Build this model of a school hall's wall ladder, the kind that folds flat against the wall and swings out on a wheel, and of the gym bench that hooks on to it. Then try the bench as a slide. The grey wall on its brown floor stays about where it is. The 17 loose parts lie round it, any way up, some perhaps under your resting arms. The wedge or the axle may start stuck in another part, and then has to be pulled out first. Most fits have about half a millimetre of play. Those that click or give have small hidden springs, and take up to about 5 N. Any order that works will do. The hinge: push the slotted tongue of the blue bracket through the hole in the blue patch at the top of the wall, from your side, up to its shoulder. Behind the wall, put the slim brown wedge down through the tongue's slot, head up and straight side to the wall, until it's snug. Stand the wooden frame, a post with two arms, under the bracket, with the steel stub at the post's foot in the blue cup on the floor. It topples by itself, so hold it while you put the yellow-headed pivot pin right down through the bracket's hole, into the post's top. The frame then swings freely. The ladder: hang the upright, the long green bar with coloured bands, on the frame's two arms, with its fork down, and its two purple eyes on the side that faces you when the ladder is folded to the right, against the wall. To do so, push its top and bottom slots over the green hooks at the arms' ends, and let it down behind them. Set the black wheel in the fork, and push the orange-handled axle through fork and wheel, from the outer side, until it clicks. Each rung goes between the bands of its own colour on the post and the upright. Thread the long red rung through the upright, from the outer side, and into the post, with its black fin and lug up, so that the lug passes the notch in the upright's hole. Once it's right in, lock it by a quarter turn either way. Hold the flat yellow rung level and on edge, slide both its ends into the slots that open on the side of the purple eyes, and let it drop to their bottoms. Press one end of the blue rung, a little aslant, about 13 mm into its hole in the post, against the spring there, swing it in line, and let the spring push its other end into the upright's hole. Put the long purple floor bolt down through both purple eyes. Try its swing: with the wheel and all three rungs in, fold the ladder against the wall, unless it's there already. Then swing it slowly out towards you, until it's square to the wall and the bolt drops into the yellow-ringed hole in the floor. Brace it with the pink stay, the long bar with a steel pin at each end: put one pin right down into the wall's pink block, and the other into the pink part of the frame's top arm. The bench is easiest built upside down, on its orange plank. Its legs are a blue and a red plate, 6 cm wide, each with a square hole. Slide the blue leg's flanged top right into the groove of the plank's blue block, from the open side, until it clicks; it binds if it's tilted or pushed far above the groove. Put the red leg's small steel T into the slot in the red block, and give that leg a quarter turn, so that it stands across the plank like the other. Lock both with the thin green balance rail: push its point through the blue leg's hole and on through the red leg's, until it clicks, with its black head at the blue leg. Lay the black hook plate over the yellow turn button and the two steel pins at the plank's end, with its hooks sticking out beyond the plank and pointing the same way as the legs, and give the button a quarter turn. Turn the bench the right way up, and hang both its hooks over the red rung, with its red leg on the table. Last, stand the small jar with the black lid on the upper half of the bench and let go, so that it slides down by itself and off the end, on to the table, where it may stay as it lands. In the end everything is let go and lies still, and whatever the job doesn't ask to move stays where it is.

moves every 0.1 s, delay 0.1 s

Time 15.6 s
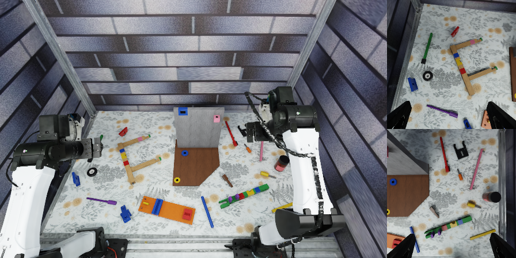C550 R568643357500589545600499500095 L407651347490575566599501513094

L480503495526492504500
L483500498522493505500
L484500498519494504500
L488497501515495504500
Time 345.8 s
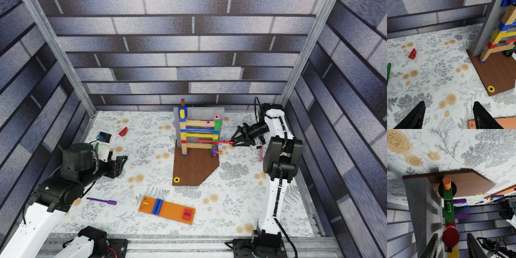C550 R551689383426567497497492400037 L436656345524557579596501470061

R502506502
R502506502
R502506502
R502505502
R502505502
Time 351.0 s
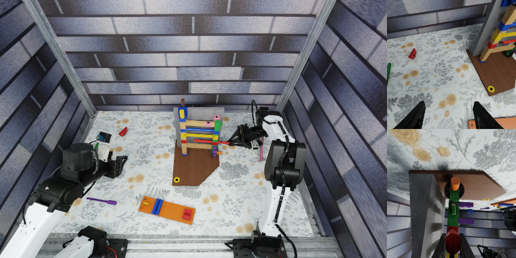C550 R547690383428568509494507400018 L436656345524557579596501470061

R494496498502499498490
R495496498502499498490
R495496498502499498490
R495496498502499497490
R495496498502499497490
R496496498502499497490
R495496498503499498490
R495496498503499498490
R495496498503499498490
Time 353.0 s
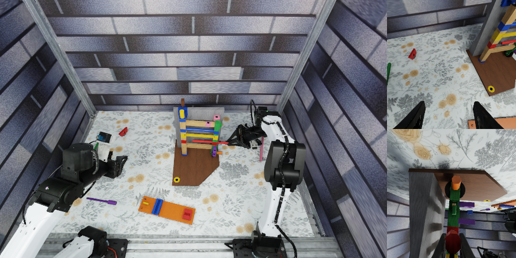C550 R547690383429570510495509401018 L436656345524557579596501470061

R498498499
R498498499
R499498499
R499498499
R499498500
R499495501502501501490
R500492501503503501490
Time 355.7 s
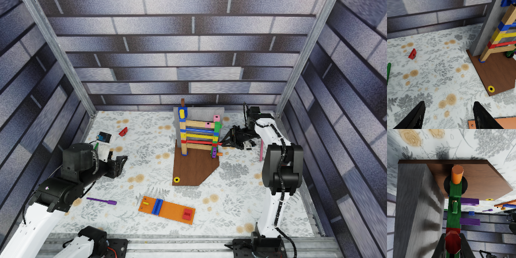C550 R539689382430571511492509401018 L436656345524557579596501470061

R496493503502501503490
R494493503503500503490
R493493503503500503490
R492494504502500503490
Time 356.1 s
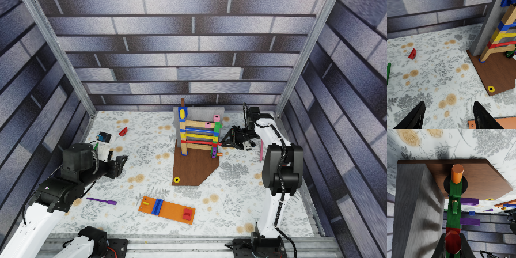C550 R539689381431571512492509401018 L436656345524557579596501470061

R490494504502499503490
R489494504502499503490
R489495504502499503490
R488495503502499503490
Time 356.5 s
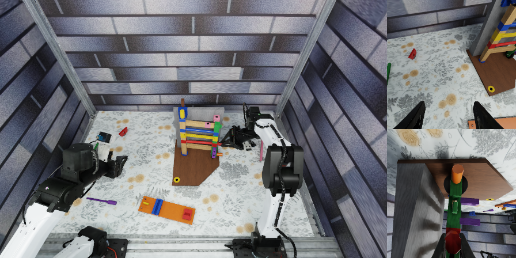C550 R539689381431571512491509401018 L436656345524557579596501470061

R489495504502499503490
R489495504502499503490
R489495504502499503490
R489495504502499503490
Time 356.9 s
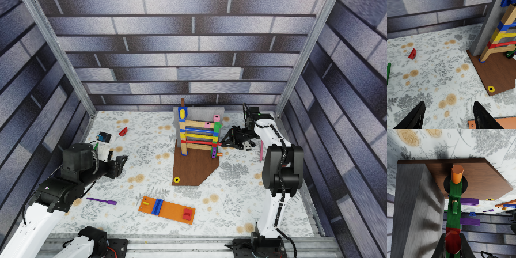C550 R539689381431572512491508401018 L436656345524557579596501470061

R489495504502499504490
R489496504502499504490
R489495504502498504490
R489495504502498504490
R491494504503500503490
R494493505504501503490
R496493505504502503490
R499492506505502503490
R501491507506503503490
R504490508506504502490
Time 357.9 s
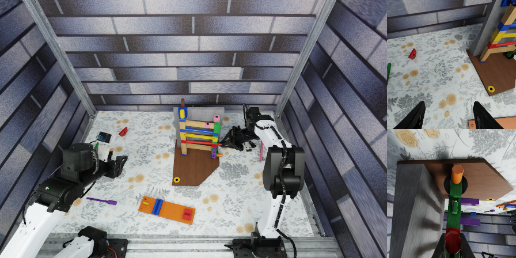C550 R539689380432572514489509401018 L436656345524557579596501470061

R503490508505503502490
R503489509505502502490
R503489509505502503490
R503489508505502503490
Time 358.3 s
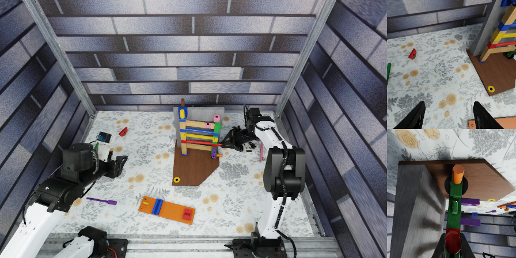C550 R539689380432572516488510401018 L436656345524557579596501470061

R503489508505501503490
R503489507504501502490
R502489507504501502490
R502489507504501503490
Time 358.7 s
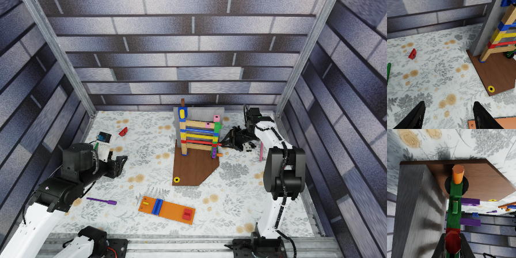C550 R539689381432571517487511401018 L436656345524557579596501470061

R503489507504501503490
R503489507504501502490
R503489507504501502490
R503489507504501502490
R503489507504501503490
R503489507504501503490
R503489506504501502490
R502489506504501502490
R503489507504501502490
R503489507504501502490
R503489506504501502490
R503489506504501502490
R503489506504501502490
R503489506504501502490
R503489506504501502490
R502490506504501502490
R500490505503500502490
R500491505503500502490
R500491505503500502490
R500491504503500502490
R500491504503500502490
R500492506503501502490
R499493507503501501490
R497493507503501501490
R495492506503500502490
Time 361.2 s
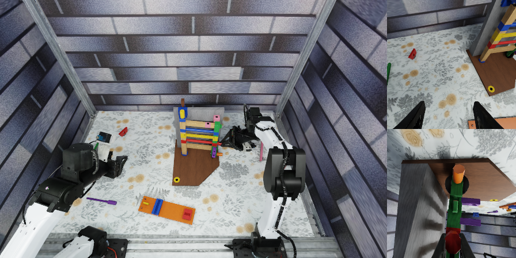C550 R539689381432571517487511402018 L436656345524557579596501470061

R495492506503500502490
R494492506503500502490
R493492506503500502490
R492492506503500502490
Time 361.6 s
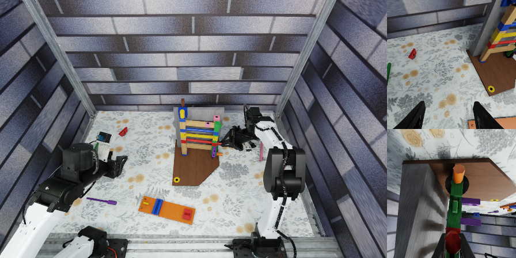C550 R539689381432571518486511402018 L436656345524557579596501470061

R492492506503500502490
R492492506503500502490
R492492506503500502490
R492492506503500503490
R492492506503500503490
R492492506503499503490
R492492506503499503490
R492492506503499503490
R492492506503499503490
R492492506503499503490
R493493505503499502490
R493494504502499502490
R493494503502498502490
R493495502501498502490
R494496502501498502490
R494497501500497502490
R494498500500497502490
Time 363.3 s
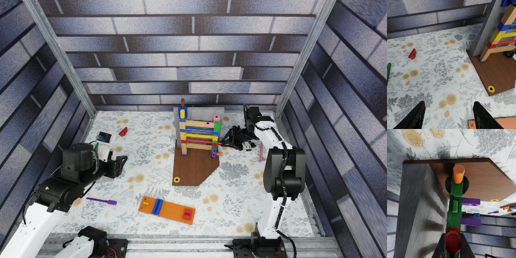C550 R539689381433572517486511402018 L436656345524557579596501470061

R494499499500497502490
R494500499500497502490
R494501499499497503490
R494500499500497503490
R494500499500497503490
R494500499500497503490
R494501499500497503490
R494500499500497503490
R495500499499497503490
R495500499499497503490
R495500499499497503490
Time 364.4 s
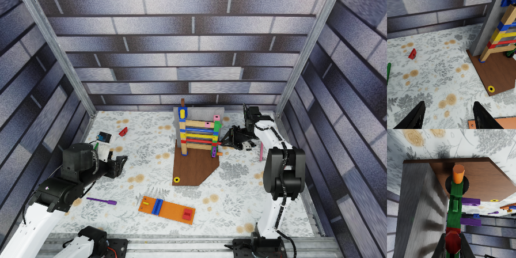C550 R538688381434573517487511402018 L436656345524557579596501470061

R495501500499498503490
R495501500499498503490
R495501500499498503490
R495501500499498503490
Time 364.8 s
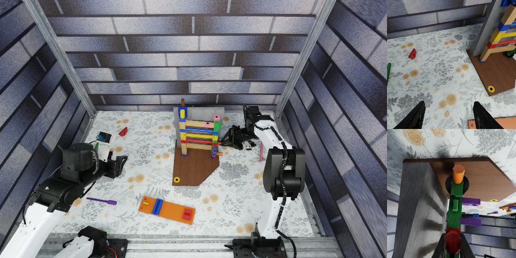C550 R538688381434573517487512401018 L436656345524557579596501470061

R495501500499498503490
R495501499499498503490
R495501499499498503490
R496501499499499503490
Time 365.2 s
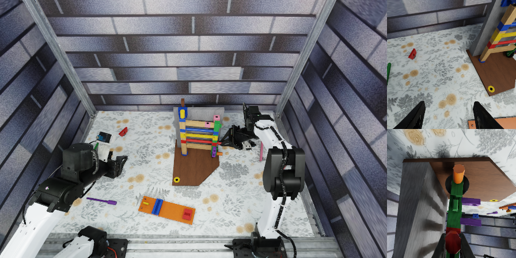C550 R538688381433573516488511401018 L436656345524557579596501470061

R497501499499499503490
R498501499
R497501499
R498501499
R498501499
R498501499
R498501499
R497502499499499503490
R496504499499499503490
R496505499498499503490
R496506498498499502490
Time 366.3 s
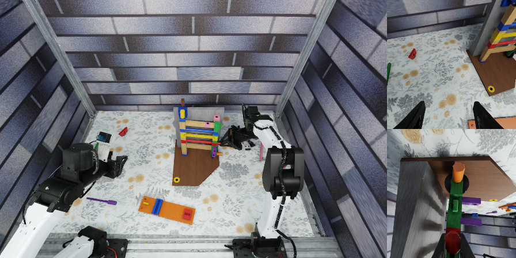C550 R537689382433572516489511401018 L436656345524557579596501470061

R495507498498499502490
R496507497
R498507497
R498507497
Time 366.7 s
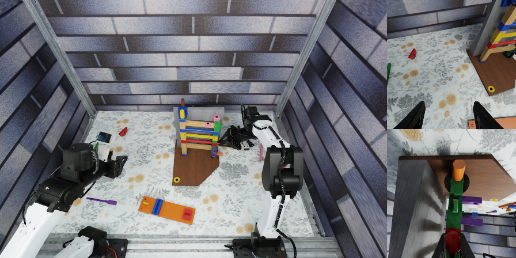C550 R537689382432571516489511401018 L436656345524557579596501470061

R498507496497500501490
R498507496
R498507496497500501490
R498507496
R498507496
R498507496
R498507496
R498506496
R498506497
R498506497
R503506499500500498490
R507506502503501496490
R507506503506501496490
R506505503508501496490
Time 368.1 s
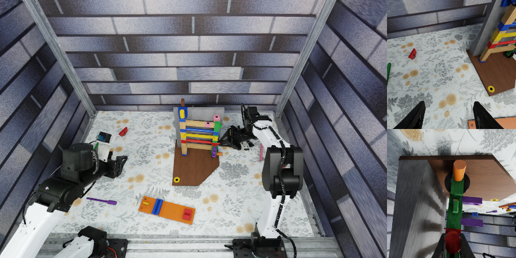C550 R537689382431571516489513401018 L436656345524557579596501470061

R505504503509501495490
R505504504510501495490
R505503505512501495490
R505503506514501494490
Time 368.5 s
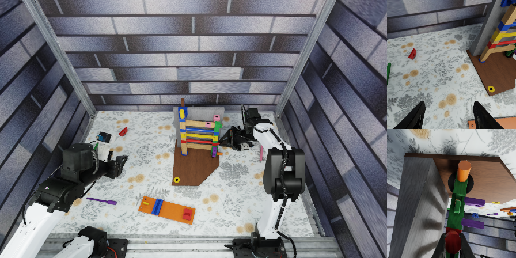C550 R537689382431569522490521403018 L436656345524557579596501470061

R505502507516501494490
R504501507517501494490
R504500508519501494490
R504499509520501494490
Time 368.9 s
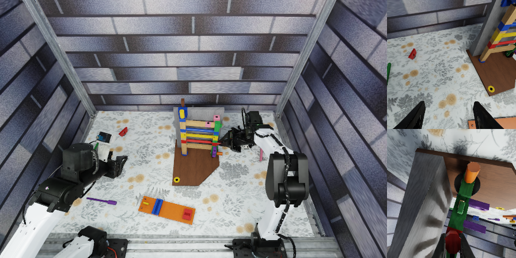C550 R537689383432566531491535407018 L436656345524557579596501470061

R504498509522502494490
R503496509523502494490
R503495509525502494490
R503494510526502494490
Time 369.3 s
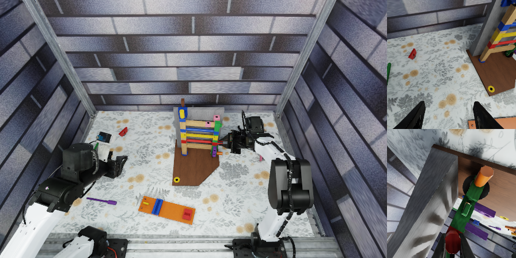C550 R537689383432560543492553416018 L436656345524557579596501470061

R502493510528501494490
R502492509529501494490
R502491509529502495490
R501490508530502495490
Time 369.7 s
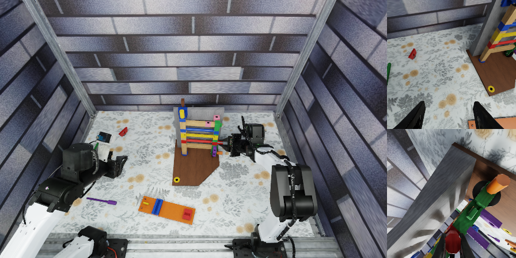C550 R537689384433549556495572431018 L436656345524557579596501470061

R501489507530502495490
R501489506529502495490
R500489505528501496490
R500489505528501496490
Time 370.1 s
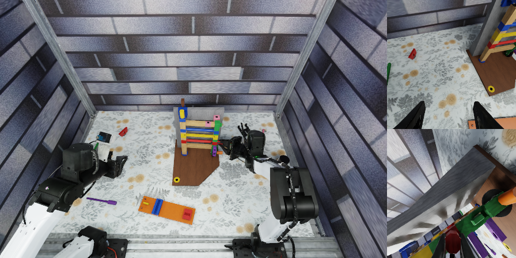C550 R537689384433535566496587450018 L436656345524557579596501470061

R500490505528501496490
R500490504528500496490
R500491503526500497490
R499492502524500497490
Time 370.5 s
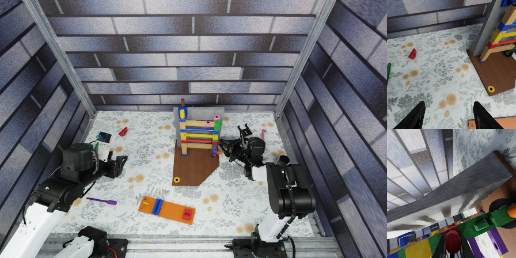C550 R537689385433521572498596470018 L436656345524557579596501470061

R499494501521500498490
R499495500519500498490
R499496500517500498490
R498497499515500498490
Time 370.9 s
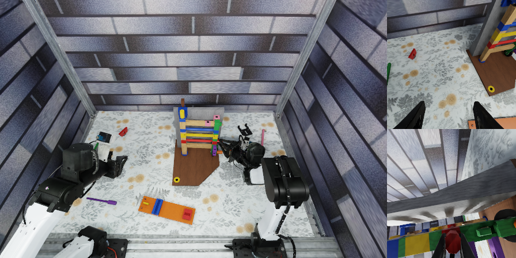C550 R537688385433509574500599487018 L436656345524557579596501470061

R498497498514500499490
R498498498512500499490
R498499498511500499490
R497499497510500499490
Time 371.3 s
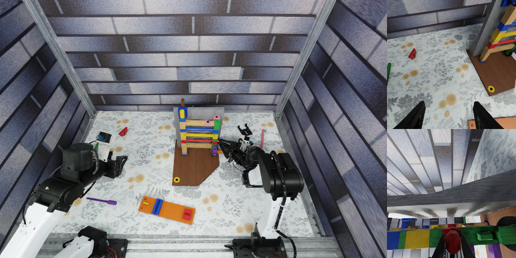C550 R537688386432501574500600499018 L436656345524557579596501470061

R497501497508500499490
R497503497506500499490
R497503497504500499490
R497503497
